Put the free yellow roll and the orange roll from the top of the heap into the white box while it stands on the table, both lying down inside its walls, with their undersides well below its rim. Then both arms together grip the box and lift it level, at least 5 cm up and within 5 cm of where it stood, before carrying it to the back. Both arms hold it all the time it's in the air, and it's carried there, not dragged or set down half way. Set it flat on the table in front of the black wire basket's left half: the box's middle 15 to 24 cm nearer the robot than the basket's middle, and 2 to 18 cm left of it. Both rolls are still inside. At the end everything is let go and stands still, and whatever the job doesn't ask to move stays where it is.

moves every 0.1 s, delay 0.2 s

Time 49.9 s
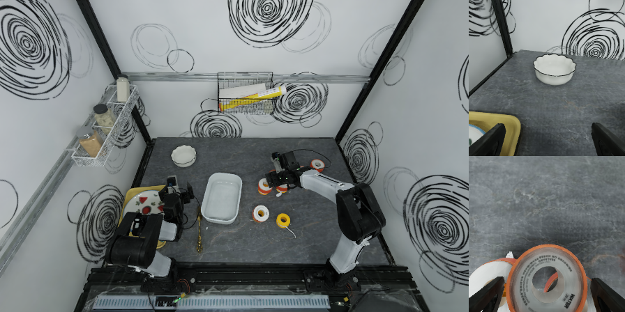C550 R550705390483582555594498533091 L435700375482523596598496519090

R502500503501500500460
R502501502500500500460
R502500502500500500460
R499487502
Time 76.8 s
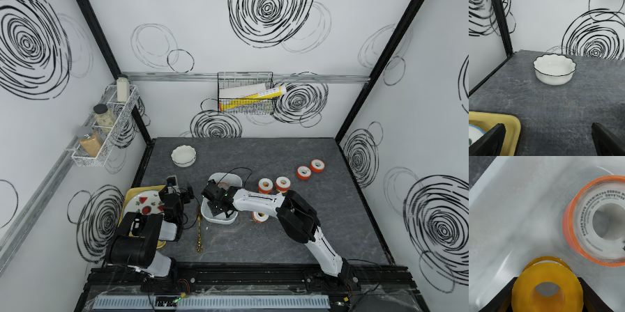C550 R481720360478589541587499549057 L435700375482523596598496519090

R506509499499499498514
R507508499
R507508499
R507509498499499497500
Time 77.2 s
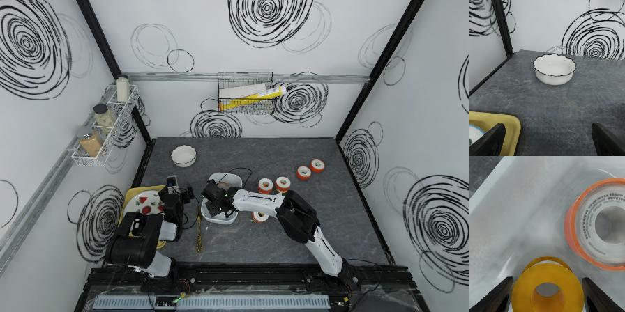C550 R480720361477588542587500549072 L435700375482523596598496519090

R507494499 L505498499496502499460
R507480499 L511496499491505498460
R507465499499502498500 L516492498487507497471
R505452500501505500500 L522492498484509496491
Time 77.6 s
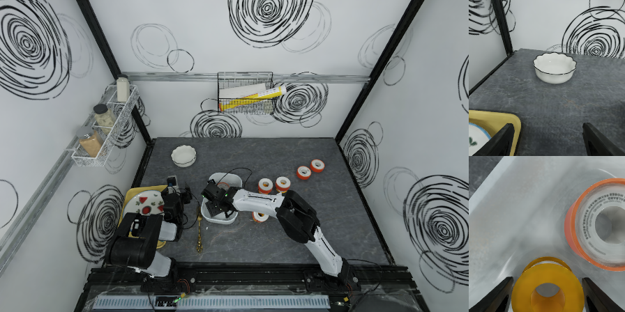C550 R481720361477588541587499549072 L435700374482524595598497519062

R506454499501506501500 L520505496482509497495
R509452498503511503500 L522514492476510497500
R511449496504516504500 L523516490473511497500
R516449498505520506470 L528509490473512496500
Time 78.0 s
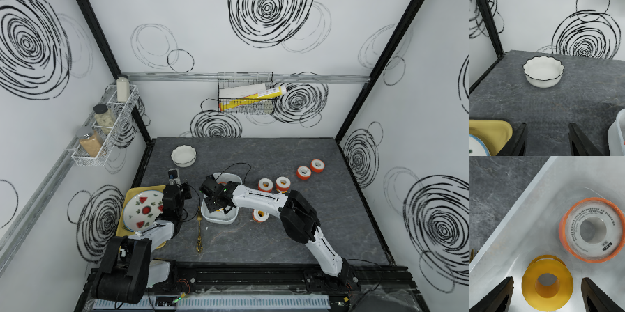C550 R480711362479588543589499546072 L440693375490532594599496512043

R522451500506523508470 L529504489474512495500
R535461502507524508484 L530510486472512495500
R545471503507525508500 L529513484471512495500
R551482504507525507500 L529516484471512495500
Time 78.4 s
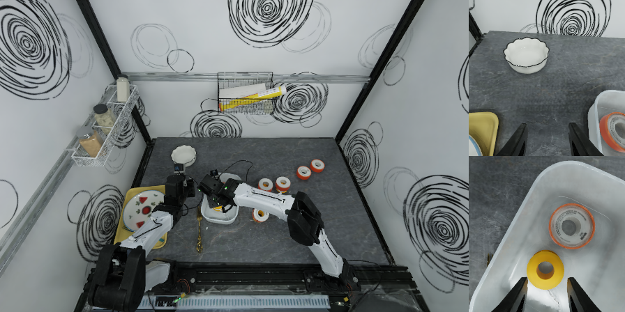C550 R483701361483585550596502530043 L448692375501551586600494502043

R548485507507525508500 L528518484472512495500
R534484509507519508500 L521517484478509496500
R530484511507518508500 L519515484480508497500
R528484510507516508500 L517512486482507497500
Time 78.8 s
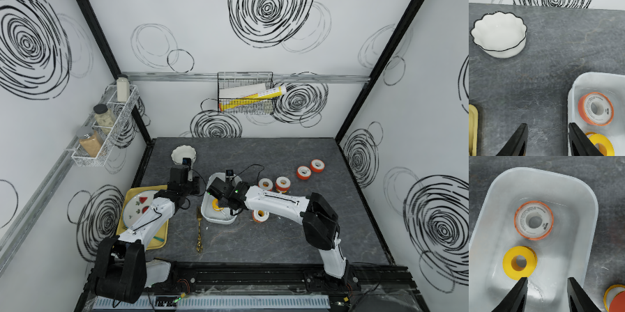C550 R496698360491582556599505509043 L456693373513569571599490492043

R529487507506516506500 L517509490484507497500
R526487506505513505500 L513507491487506497500
R519490506505510504500 L510509491490504498500
R516495505504507503500 L509510492493503498500
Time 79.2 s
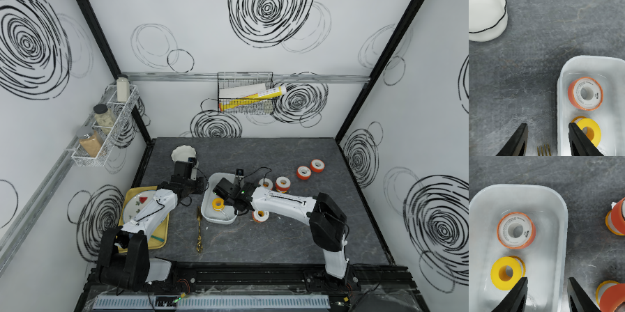C550 R503697361495579561599510495043 L461695371519578559598486487043

R514497504503505502500 L509511494495503499500
R513498504503504502500 L509510496496502499500
R512497504503504502500 L508511496496502499500
R512497504503504502500 L507512496496501499500
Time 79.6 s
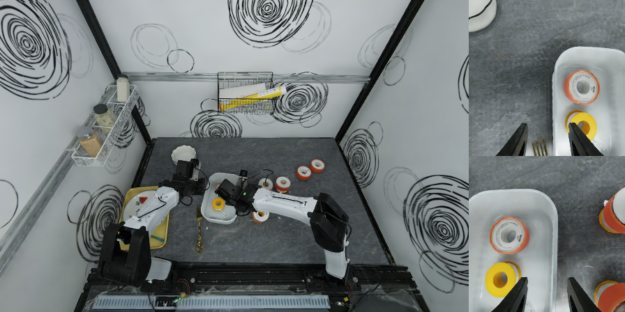C550 R505699362497578562599512490043 L463698369521581554598484485043

R511495504503504502500 L506511497497501499500
R511493504503504502500 L505510497497501499500
R510491504503503501500 L504509496
R511491503502503501500 L503508496
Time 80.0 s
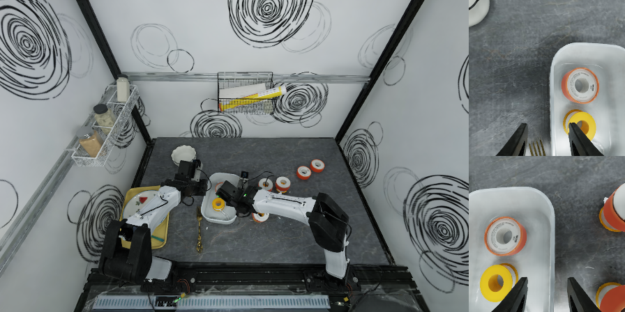C550 R506701362497578563598513488043 L464699369522582552597484484043

R511491503 L503507496
R511491503 L503507496
R511491502 L503507496
R511491502 L503507496
R510491502 L503507496
R510491502 L502506496
R511491502 L501504497
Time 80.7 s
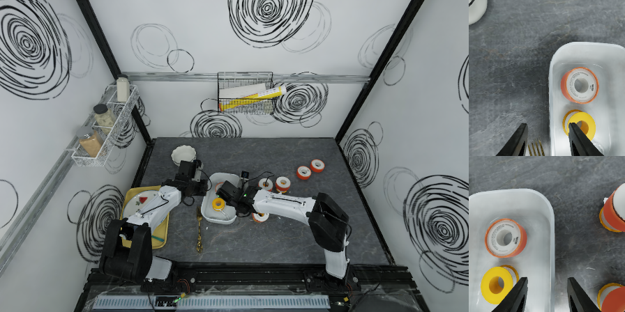C550 R506701362497577564598514487043 L465700369523582552597483484043

R510491502 L500502499
R510491502
R511491502
R510491502
R510491502
R510491502
R510491502
R510491502
R510492502
R507494501
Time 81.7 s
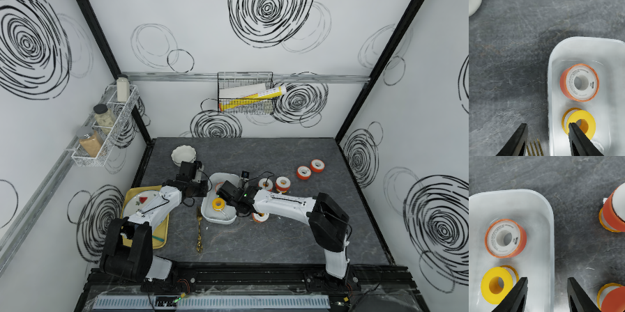C550 R506701362497577564598514487043 L465701368523583550597483484043

R504498500
R502501499
R502502499
R502502499
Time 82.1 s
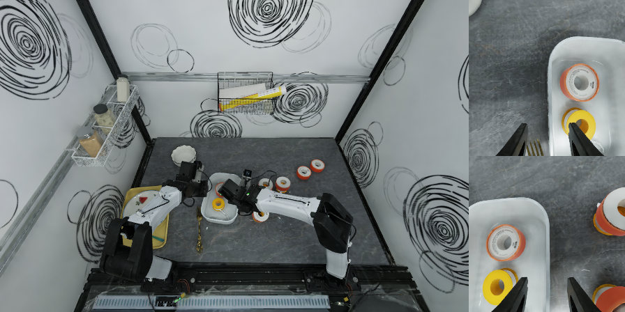C550 R508698363498576565598515486043 L465701368523583550597483484043

R502502499
R502516499 L503514499
R501531498 L506528497
R498541499 L508537497
R493543501 L508535501
R490537502 L506520508504498500500
R492531502 L505509511506498499500
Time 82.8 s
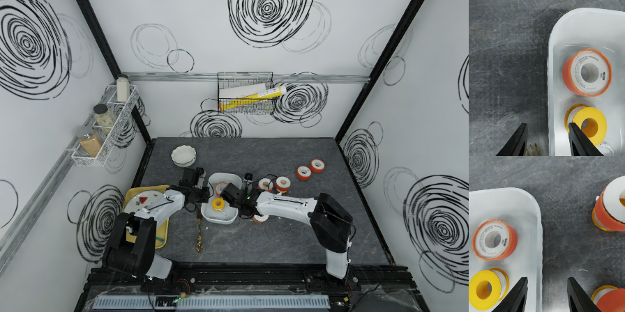C550 R509705362498576565598515485043 L466712365523586546597482484043

R494521501500499500460 L503499511506499499460
R496515501500499499460 L501496509505499500460
R498514500499499498480 L500496506504499501480
R502516498498499496500 L499497504
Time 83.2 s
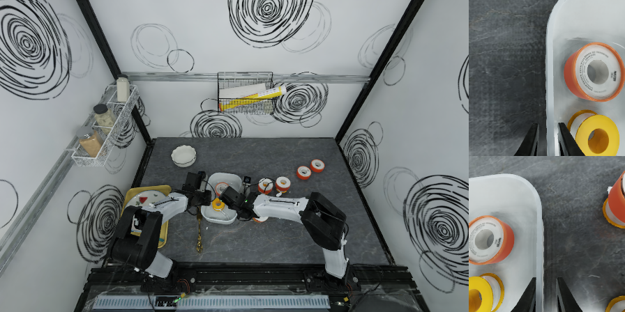C550 R507710363497575566597517485012 L468717366524584548597481484012

R502516497498499496500 L498497504
R502516497498499496500 L498497504
R502508498498499496496 L498489504
R502500498498499496496 L498482504
R502486498498499496496 L498468505
R501473498498499496496 L498455504
R501459499499499496496 L498442506503499500498
R501452499500499496496 L499435506504499500498
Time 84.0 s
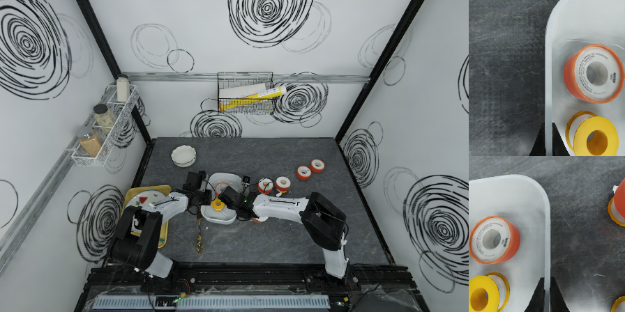C550 R506709363496576565597518486005 L468715366524585547597482484003

R502455499500499497496 L499438505504499500498
R502460498500499497496 L499444503504499500498
R502476497499499497496 L499459502504499500498
R502488497499499496496 L499472501503499500498
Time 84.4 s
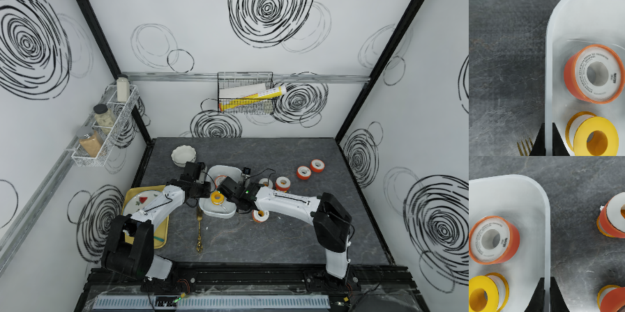C550 R506694364497575566597517485005 L468701367523585548597482484003

R502496497499499496496 L499480501503499500498
R502498497499499497496 L499481502504499500498
R501498498499499497496 L499481502504499500498
R501498498 L499481502504499500498
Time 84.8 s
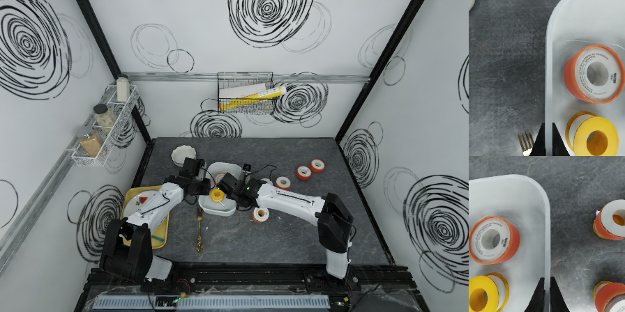C550 R506690364497576565597517485005 L468697367524585547597482484003

R501498498 L499481502504499500498
R501498498 L499481503504499500498
R501498498 L498481503504499500498
R501498499 L498481503505499500498
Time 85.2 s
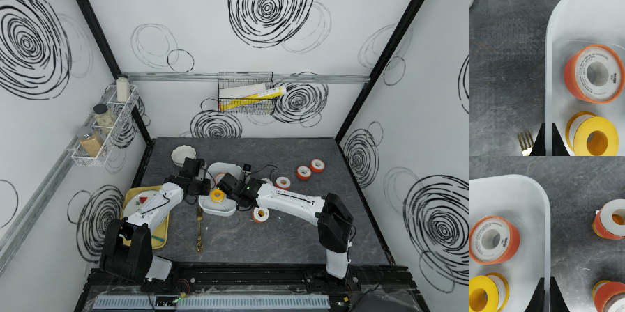C550 R506690364497576565597517485005 L468697366524585547597482484003

R501498499 L499481503505499500498
R501498499 L499481503505499500498
R501498498 L498481503505499500498
R501498498 L498481503505499500498
L498481504505499501498
L498481504505499501498
L498481504505499501498
L498481504505499501498
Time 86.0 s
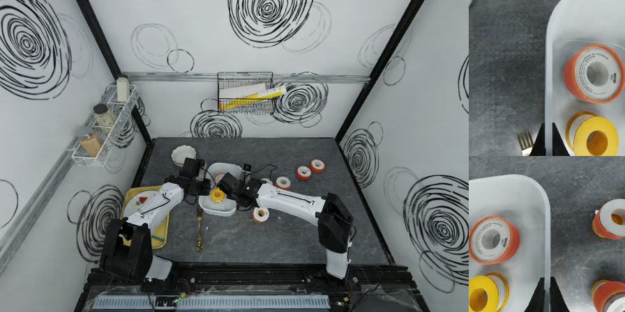C550 R506690364497576565598516485005 L469697366524585547597481484003

L497481504505499501498
L497482504505499501498
R500502500 L498485505505499501498
R501503500 L499486505505500500498
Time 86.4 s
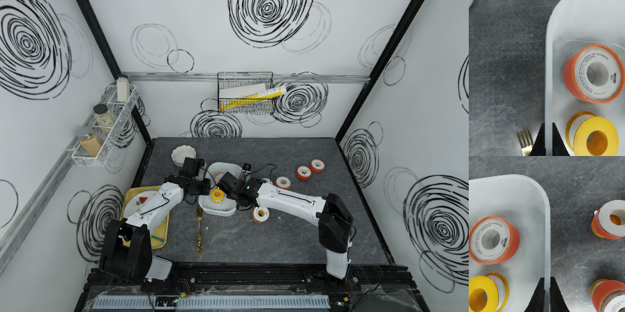C550 R506689364497576565598516485005 L468696366524585547597481485003

R501503501 L500487506505500500498
R501503501 L500487506505500500498
R501503501 L500487506505500500498
R502504515500498499496 L501484518505498500498
R504505528500497499496 L502481530505497500498
R504507540500495498496 L504484541504495500498
R506513546498494497496 L505493546503494498498
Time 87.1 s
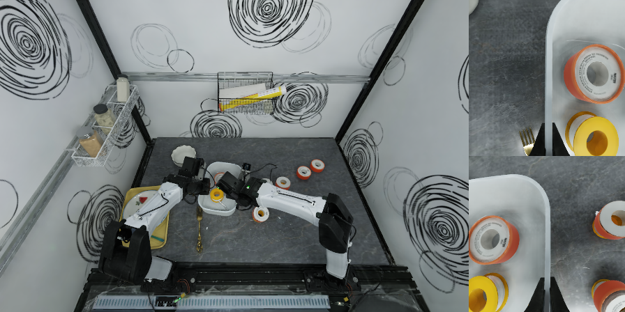C550 R506688365496576565598517486005 L468694367522585548597483485003

R504520541496493496496 L504501540501494498498
R502523541496492497496 L504503539501494498498
R502521543497492498496 L504501540501494498498
R502520543497492498496 L504499540502494498498
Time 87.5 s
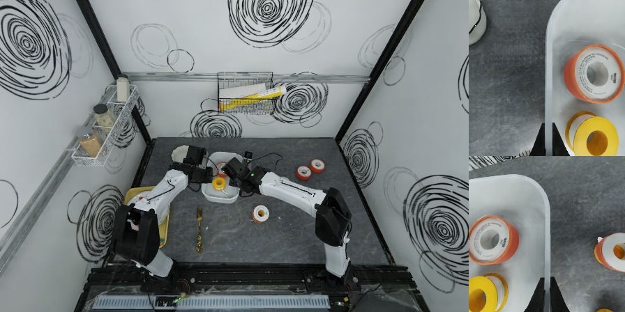C550 R508686378494574567598517490005 L470692379520584550598484488003

R501521544497492497496 L504501541502493498498
R501523544497492497496 L503503540501493499498
R501524541497492498496 L503504538501494499498
R502535535497493498496 L502515534501494499498
